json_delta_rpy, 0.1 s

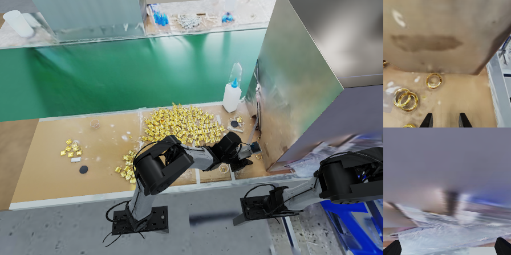R 105 -531 224, 84 -2 -55, 0 -100 3, 95. L 186 -208 41, 3 -82 -58, -100 -4 2, 29. Camera -93 47 840, 50 -3 -87, -10 -100 -2

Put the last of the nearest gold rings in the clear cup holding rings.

{"left": {"position": {"x": 2.0, "y": -6.0, "z": -8.2}, "rotation": {"roll": -0.2, "pitch": -0.1, "yaw": -0.1}}}
